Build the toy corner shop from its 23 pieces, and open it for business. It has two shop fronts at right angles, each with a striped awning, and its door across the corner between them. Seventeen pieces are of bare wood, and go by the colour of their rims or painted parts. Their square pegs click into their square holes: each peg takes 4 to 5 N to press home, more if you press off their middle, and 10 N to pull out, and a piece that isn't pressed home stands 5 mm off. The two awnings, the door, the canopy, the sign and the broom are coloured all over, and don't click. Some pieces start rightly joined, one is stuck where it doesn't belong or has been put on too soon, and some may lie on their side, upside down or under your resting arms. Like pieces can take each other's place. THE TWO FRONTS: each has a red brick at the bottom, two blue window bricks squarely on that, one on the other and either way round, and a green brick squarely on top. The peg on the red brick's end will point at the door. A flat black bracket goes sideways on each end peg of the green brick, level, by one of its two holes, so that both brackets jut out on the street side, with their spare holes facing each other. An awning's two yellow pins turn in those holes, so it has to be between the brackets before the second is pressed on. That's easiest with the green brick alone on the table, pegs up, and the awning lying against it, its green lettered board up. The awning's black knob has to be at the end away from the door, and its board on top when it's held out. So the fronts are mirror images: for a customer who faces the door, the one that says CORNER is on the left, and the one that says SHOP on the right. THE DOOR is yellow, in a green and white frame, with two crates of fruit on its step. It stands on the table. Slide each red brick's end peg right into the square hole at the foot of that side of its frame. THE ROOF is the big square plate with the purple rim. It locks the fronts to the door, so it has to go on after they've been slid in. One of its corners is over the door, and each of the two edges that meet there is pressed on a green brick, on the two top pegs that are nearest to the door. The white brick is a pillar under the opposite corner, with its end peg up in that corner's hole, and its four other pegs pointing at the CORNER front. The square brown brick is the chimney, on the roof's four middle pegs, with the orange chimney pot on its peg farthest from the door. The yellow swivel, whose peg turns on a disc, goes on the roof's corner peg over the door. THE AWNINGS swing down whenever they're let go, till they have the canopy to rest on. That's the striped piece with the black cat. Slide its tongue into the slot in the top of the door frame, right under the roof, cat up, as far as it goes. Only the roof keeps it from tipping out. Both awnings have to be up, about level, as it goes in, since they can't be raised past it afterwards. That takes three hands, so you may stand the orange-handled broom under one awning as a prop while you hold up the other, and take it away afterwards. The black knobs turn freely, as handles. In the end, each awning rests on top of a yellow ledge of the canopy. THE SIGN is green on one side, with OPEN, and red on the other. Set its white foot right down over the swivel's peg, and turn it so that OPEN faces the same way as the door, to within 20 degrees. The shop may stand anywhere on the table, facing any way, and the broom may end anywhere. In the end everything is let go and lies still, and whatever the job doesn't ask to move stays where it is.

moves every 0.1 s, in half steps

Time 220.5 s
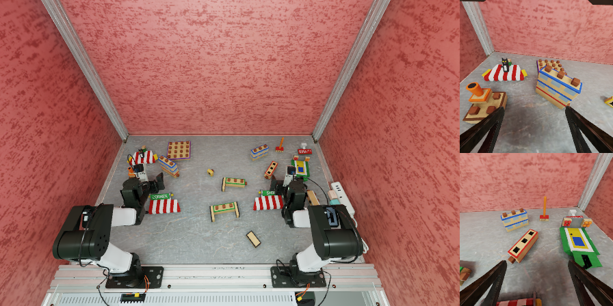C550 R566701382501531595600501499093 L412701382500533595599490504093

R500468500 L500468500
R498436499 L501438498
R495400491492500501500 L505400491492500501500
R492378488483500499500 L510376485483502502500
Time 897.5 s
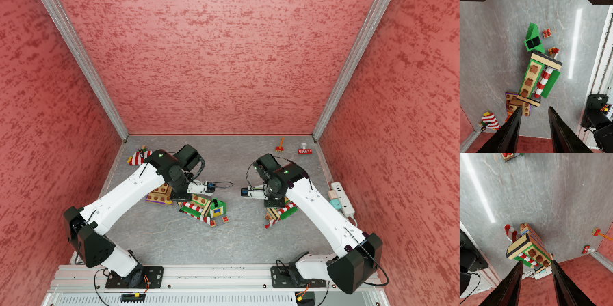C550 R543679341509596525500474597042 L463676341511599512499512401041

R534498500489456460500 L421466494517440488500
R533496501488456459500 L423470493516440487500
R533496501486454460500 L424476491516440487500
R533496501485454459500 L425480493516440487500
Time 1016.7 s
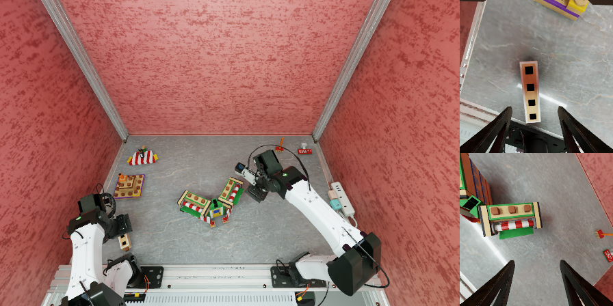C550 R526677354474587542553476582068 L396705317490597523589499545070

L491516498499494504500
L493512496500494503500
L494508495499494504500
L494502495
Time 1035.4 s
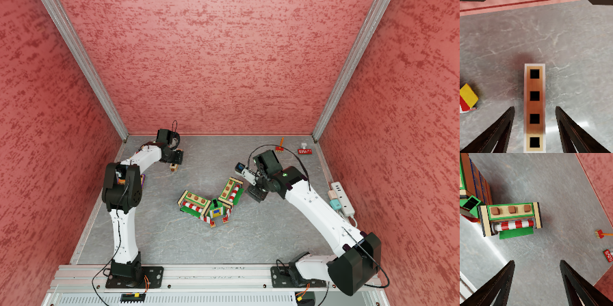C550 R526677354474587542553476582069 L432714414506586550599501487063

L503426537583500488500
L502422520586500488500
L499418510587500486500
L498416490588500488500
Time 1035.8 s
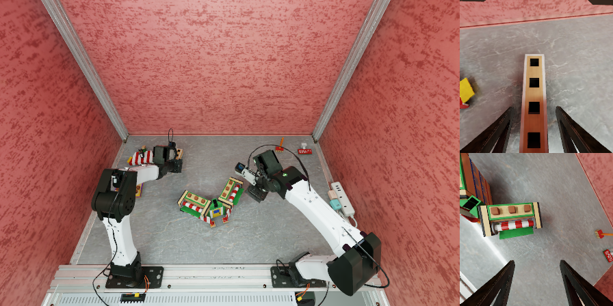C550 R526677354474587542553476582069 L431718409509570571599501487064

L496410476588502488500
L495404465586500488500
L495396462583500488500
L494390469576500490500
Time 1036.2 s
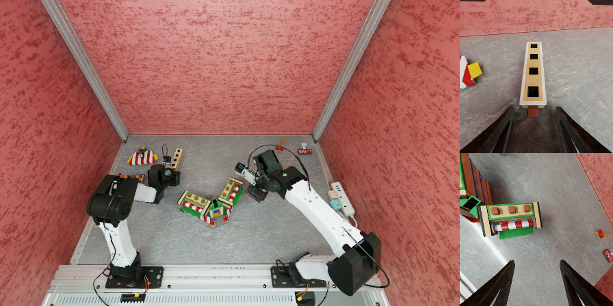C550 R526677354474587542553476582069 L430720398511551585599501487064

L493392474570500491500
L495396478562500492500
L495410481553500492500
L495426481544500495500
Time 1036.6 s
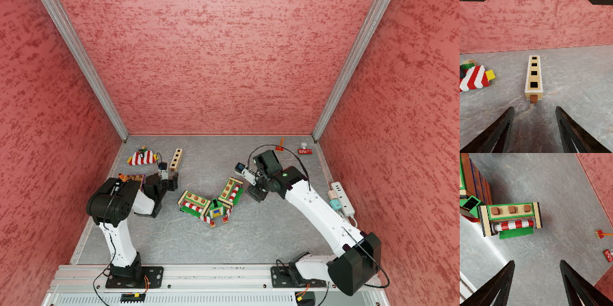C550 R526677354474587542553476581069 L430713393512532594599501487064

L495440481538500495500
L497456485528500497500
L498466496521500497500
L499468507518500497500
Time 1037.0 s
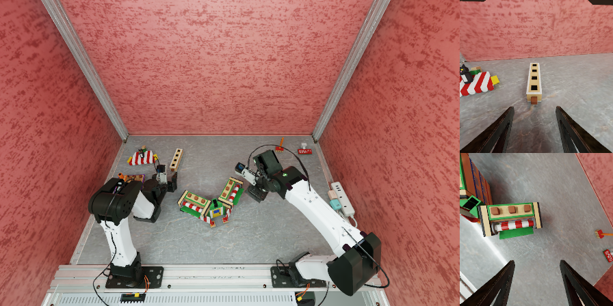C550 R526677354474587542553476581069 L429711391512524596599501487064

L500474513515500497500
L500478518514500499500
L500474518514500499500
L500472513513500497500
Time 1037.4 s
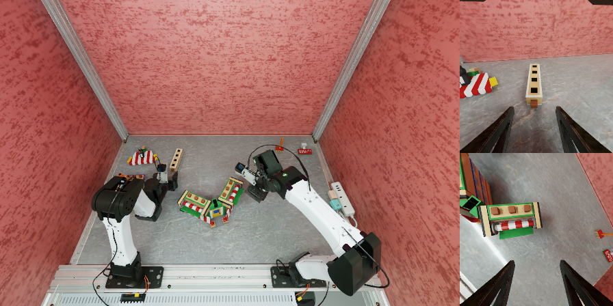C550 R526677354474587542553476581069 L430711394512523597599501487064

L499472507513500497500
L499474504511500499500
L499474502511500499500
L499474502511500499500
L499474502511500499500
L499474502511500499500
L499474502511500499500
L499474502511500499500
L499474502511500499500
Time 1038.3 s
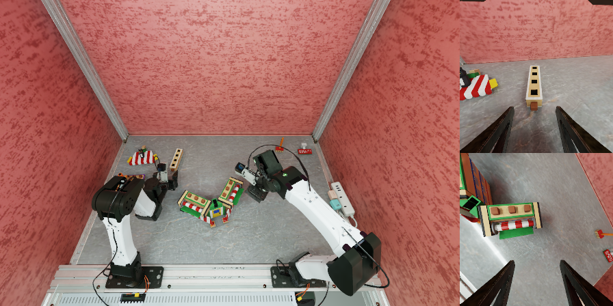C550 R526677354474587542553476581069 L430710394512521597599501487064

L499478502510500498500
L497484500507500498500
L498490499
L498496499
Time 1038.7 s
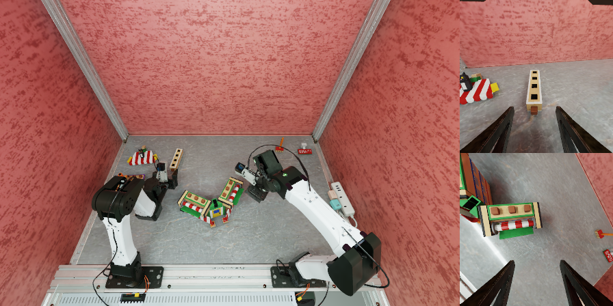C550 R526677354474587542553476581069 L430708395512518598599501487064

hold
hold
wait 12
L501512511
L501526524
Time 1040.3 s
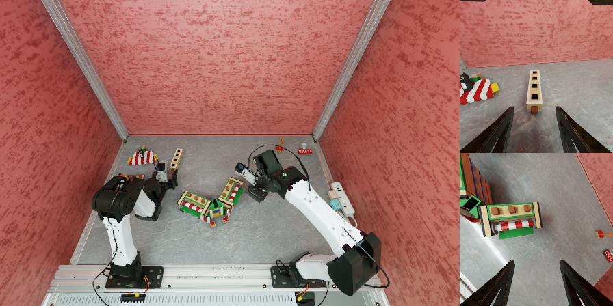C550 R526677354474587542553476581069 L430709395513518598599501487064

L502536535
L502536541
L504518539
L505506538
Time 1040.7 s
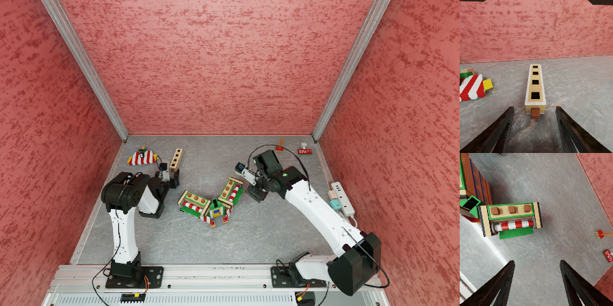C550 R526677354474587542553476581069 L430715400512519597599501487064

L506500536
L505502535
L504508524
L503514521
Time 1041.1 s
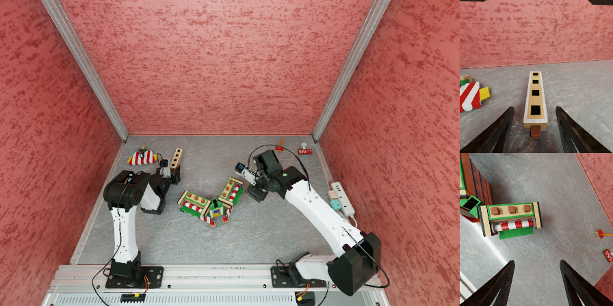C550 R526677354474587542553476581069 L430713404513515598599501487064

L503518518
L505520522494500501500
L503520521493500502500
L505520522493500502500
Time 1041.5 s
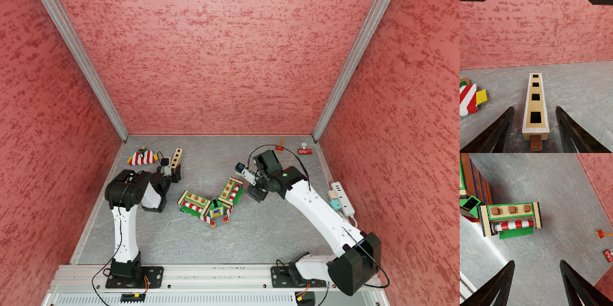C550 R526677354474587542553476581069 L431713407513515598599501487064

L505520519493500502500
L503520515493500502500
L502520510493500502500
L503520505493500502500
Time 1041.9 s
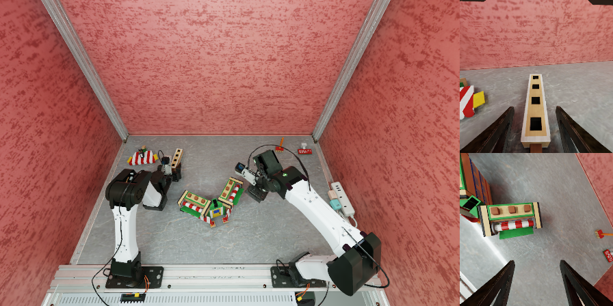C550 R526677354474587542553476581069 L431714408513515598599501487064

L503518505
L502518504
L502516504
L503516505
L503516505
L502516504
L503516505
L503516505
L503516505
L503516505
L503516505
L502514504
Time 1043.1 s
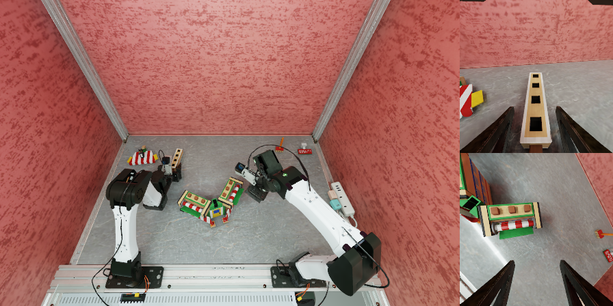C550 R526677354474587542553476581069 L431715409513517598599501487064

L502510501
L502504501
hold
hold
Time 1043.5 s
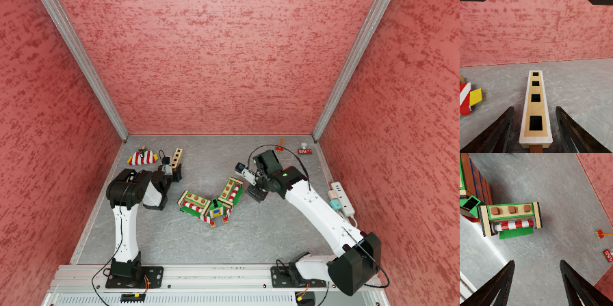C550 R526677354474587542553476581069 L431716409513518598599501487064

hold
L502500501500500500460
L502500501500500500460
L502500501500500500471
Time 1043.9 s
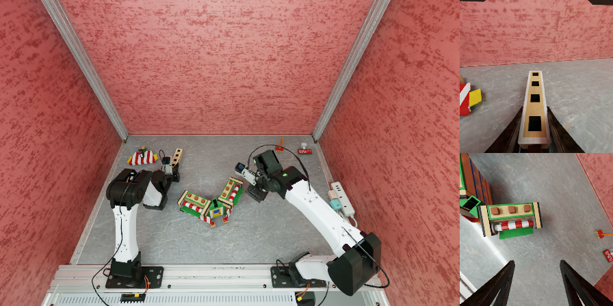C550 R526677354474587542553476581069 L431716409513518598599501487031

L503500500500500500488
L503500500500500500488
L500500500500500500488
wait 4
L502468504
L502438507
L497408513493498502490
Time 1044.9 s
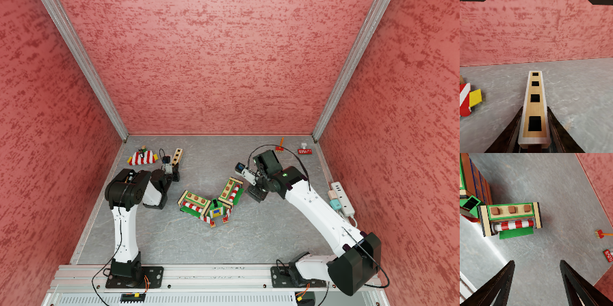C550 R526677354474587542553476581069 L431715409513521597599501487031

L489384519487498503490
L479396519478494505490
L467430512464492509490
L455478489450492510490
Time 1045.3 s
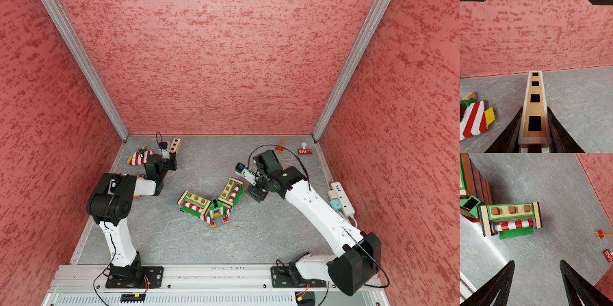C550 R526677354474587542553476581069 L429699414511529595599501488031

L450510469440492513490
L450514451437492513490
L455502442441494511490
L457488430444494511490
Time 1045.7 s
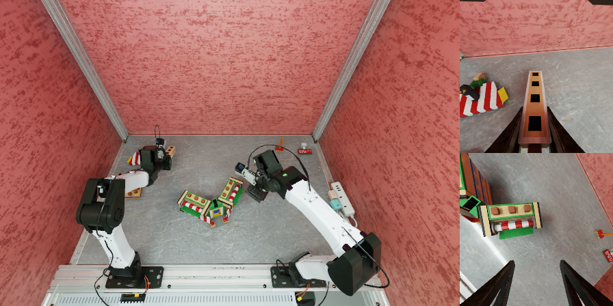C550 R526677354474587542553476581069 L423702408506558581600502492031

L457480420447494511490
L457478407447494511490
L459476399445494509490
L460474391447496508490
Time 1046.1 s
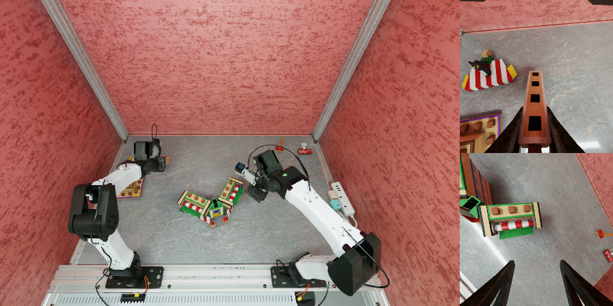C550 R526677354474587542553476581069 L417701397501578563600504494031

L464472387448496506490
L472474406461498506490
L478472404462498505490
L478468401462498505490
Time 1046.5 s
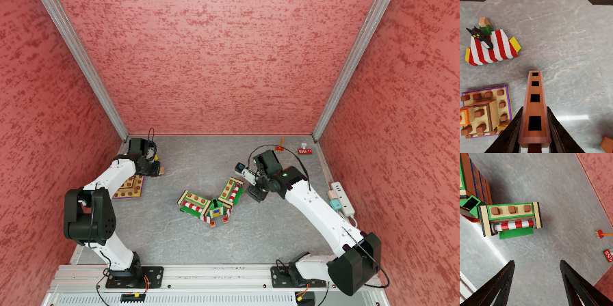C550 R526677354474587542553476581069 L414701384499590543600504494031

L479464412468498504490
L479458407468498504490
L479456400466498503490
L480460405467500502490
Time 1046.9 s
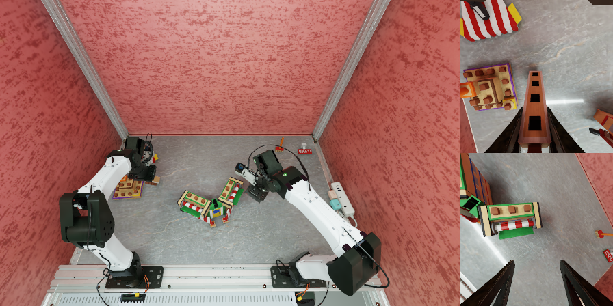C550 R526677354474587542553476581069 L412698373498596527600503495031

L482458399465500502490
L485458393462500502490
L488462402465500502490
L489464400465500502490
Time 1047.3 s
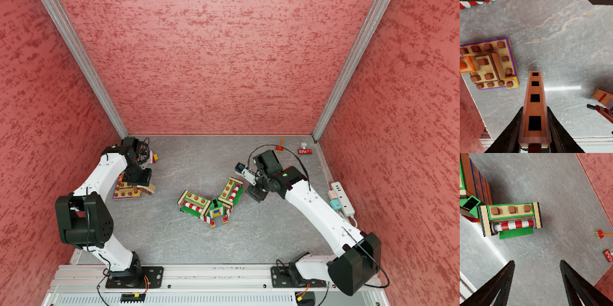C550 R526677354474587542553476581069 L410695362498599510600502495031

L490466403463500501490
L490466409466500500490
L492468428476500501490
L493480434474500500490
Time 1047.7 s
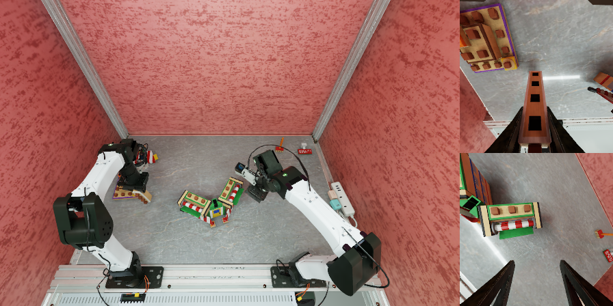C550 R526677354474587542553476581069 L409693353499600496600501495031

L496486439474500500490
L495488444474500500490
L496490452477500499490
L495498462482500500490
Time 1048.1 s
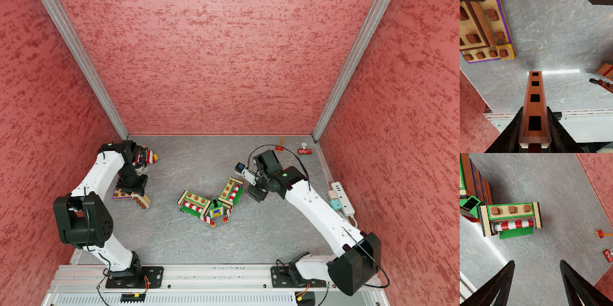C550 R526677354474587542553476581069 L409692349500599488600500495031

L494504469486500501490
L495508472487500500490
L495512472487500500490
L495518472487500500490
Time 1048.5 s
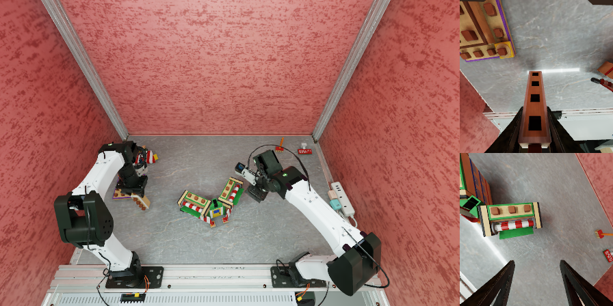C550 R526677354474587542553476581069 L409693348500599486600499496031

L496514473489500501490
L496508476492502501490
L497502479492502501490
L497502479492502501490
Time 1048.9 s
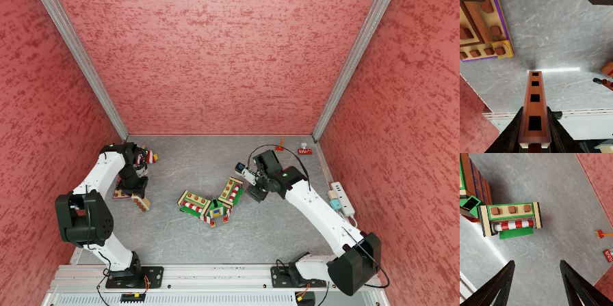C550 R526677354474587542553476581069 L409695348500599486600499495031

L496502476492500501490
L496502476492500501490
L496502476492500501490
L496500476492500501490
L496500476492500501490
L497498479492500501490
L497498479492500501490
L497498479492500501490
L497498479492500501490
L497498479492500501490
L497498479492500501490
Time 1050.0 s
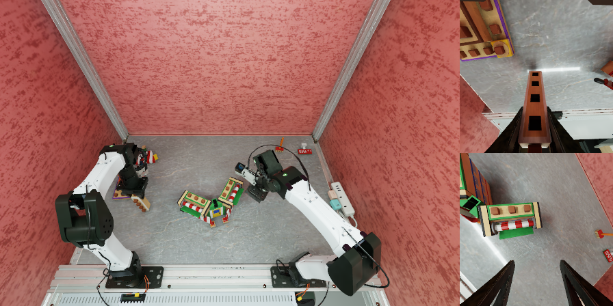C550 R526677354475587542553476581069 L409695348500599485600500495031

L498498480492500501490
L498498483
L499498489
L501500493
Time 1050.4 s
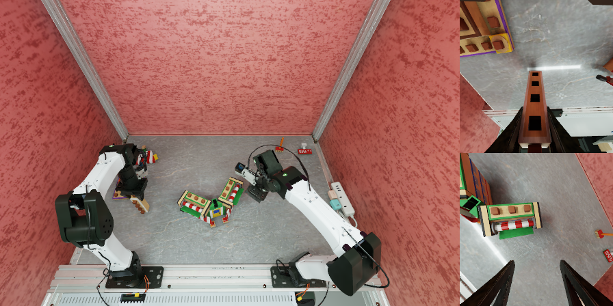C550 R526677354475587542553476581069 L408695346499598482600500496031

L499500494
L499500494
L499500494
L501500496
L501500496
L501500496
L501500496
L501500496
L501500496
L501500496
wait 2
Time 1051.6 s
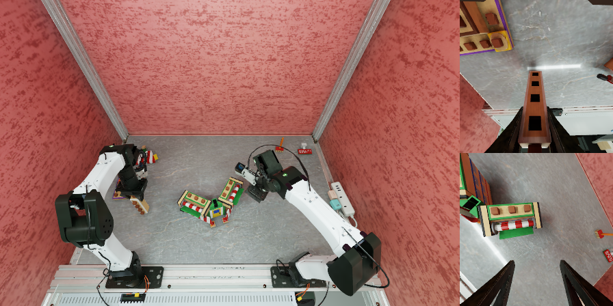C550 R526677354475587542553476581069 L408695345500598481600500496031

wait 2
L500508500
L500516500
L499516502
L498516509507500501490
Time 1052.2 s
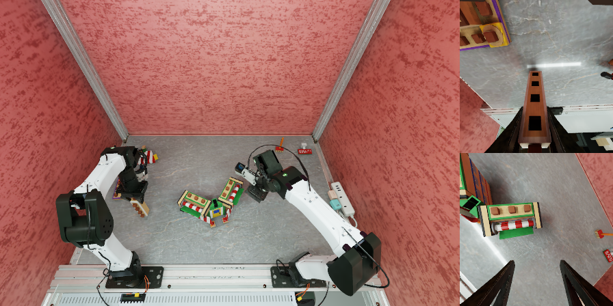C550 R526677354475587542553476581069 L409697343500598478600499496031

L498516514509500502490
L498514514509500502490
L499510517510500501490
L499508517510500501490
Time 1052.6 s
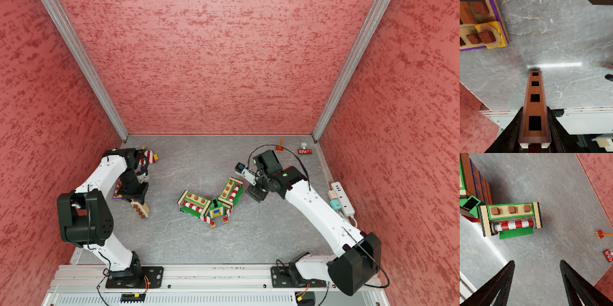C550 R526677354475587542553476581069 L408699343499598479600500495031

L500508516507500501490
L498508514507500501490
L498506514507500501490
L500506513507500501490
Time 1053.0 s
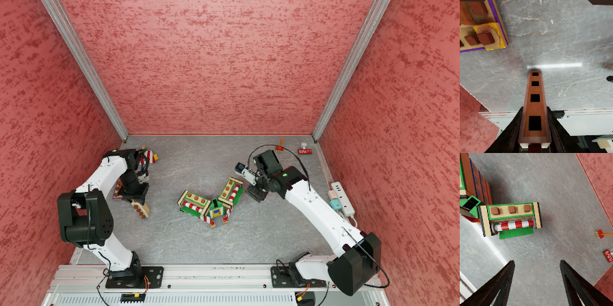C550 R526677354475587542553476581069 L408700343499598479600500495031

L498504514507500501490
L498502514507500501490
L498502514507500501490
L498502514507500501490
L498502514507500501490
L500502513507500501490
L500502513507500501490
L500502513507500501490
L500502513507500501490
L500502513507500501490
L498502512
L499500510
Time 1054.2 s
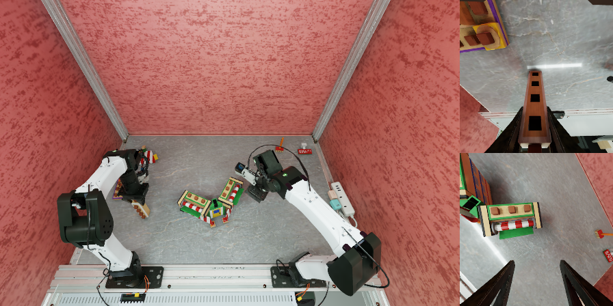C550 R526677354475587542553476581069 L408701343499598479600500495031

L499500510
L499500510
L499500510
L499500510
L499500510
L499500510
L499500510
L498500509
L499500510
L499500504
L500500500
L500500500503500500528
L500500500503500500528
L501498496500500500519
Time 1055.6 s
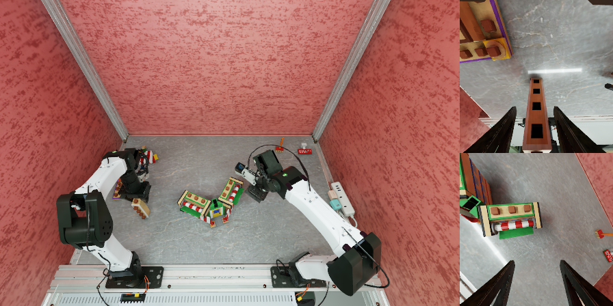C550 R526677354475587542553476581069 L408701347499599487600501495057

L502496476490500499500
L503494469486500498500
L503492466486500498500
L504492464486500498500
L504492464486500498500
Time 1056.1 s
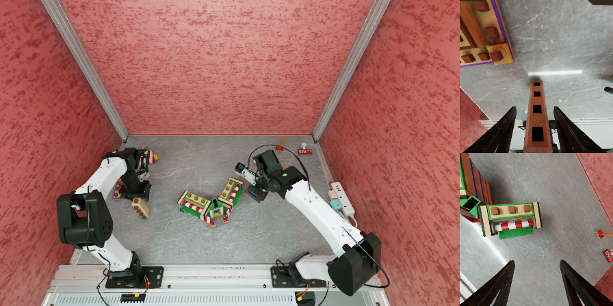C550 R526677354475587542553476581069 L408702348498599489600501495057

L504492464484500497500
L504492464484500497500
L504492464484500497500
L504492464484500497500
L504492464484500497500
L504492464484500497500
L504492464484500497500
L504492467486500498500
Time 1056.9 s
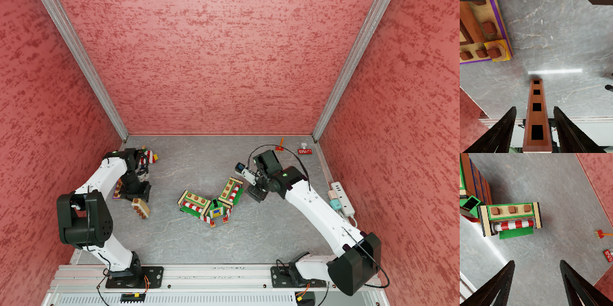C550 R526677354475587542553476581069 L408702347499599486600501495057

L503492474488500498500
L503494481493500499500
L500494487
L501496490
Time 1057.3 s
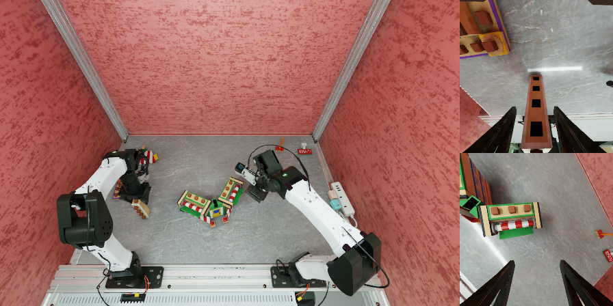C550 R526677354475587542553476581069 L408701345499599484600500495057

L501496490
L501496490
L501496490
L501496490
L502496491
L501496493
L501496496
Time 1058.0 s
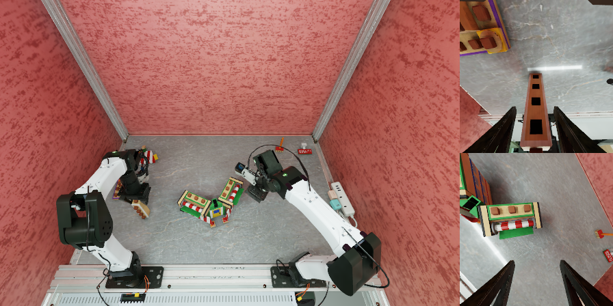C550 R526677354475587542553476581069 L408701344499598482600500495057

hold
hold
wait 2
L500478500507500501500
L499458502514500502500
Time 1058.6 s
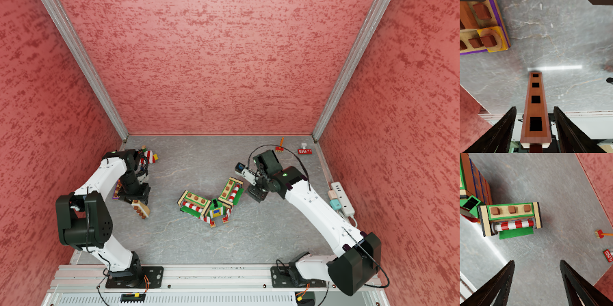C550 R526677354475587542553476581069 L408700344499599483600500495057

L500438503523500504500
L501428506529500503500
L499426510531500503500
L498430512531500503500
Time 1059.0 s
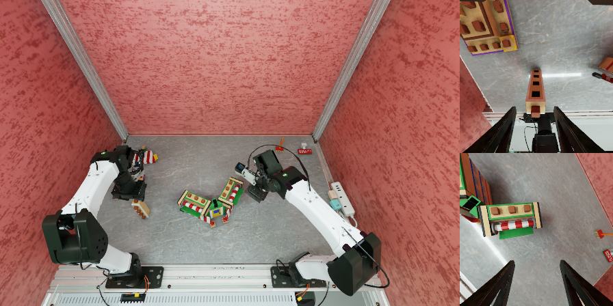C550 R526677354475587542553476581069 L408689343498600498600502496057

L498434512533500504500
L498434514536500504500
L498434514537500505500
L499434520540500505500
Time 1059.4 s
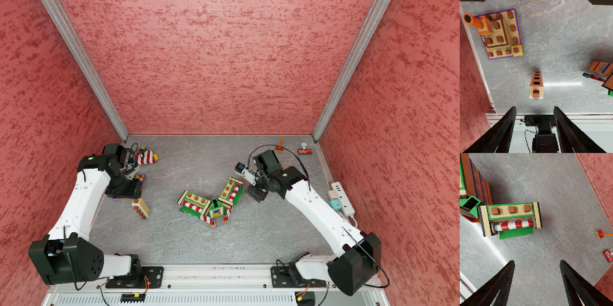C550 R526677354475587542553476581069 L408679342496599515600505496057

L483462548529498503512
L469488575518496500512
L469504578511496499507
L462520586508496499514
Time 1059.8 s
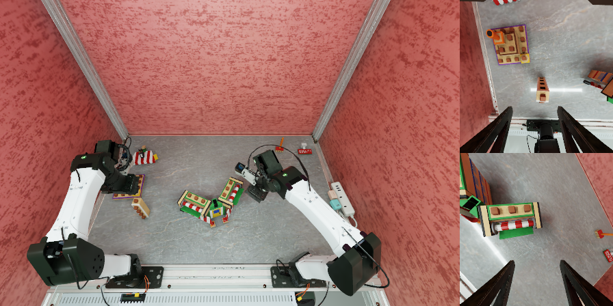C550 R526677354475587542553476581069 L404677347495598520600506499072

L461522587510496498514
L451522600511496496508
L444528602513496497511
L444532599514496496511
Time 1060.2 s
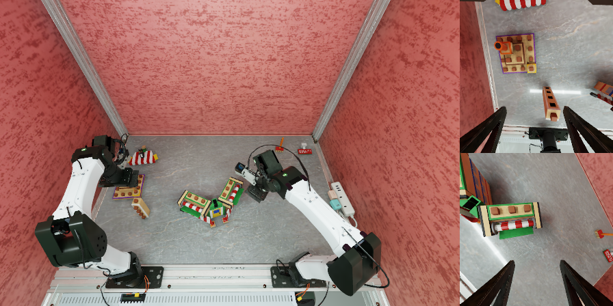C550 R526677354475587542553476581069 L397682356496598519600504504089

L442534595514496496506
L439538592514498496500
L439542589513498497500
L442544582513498497500
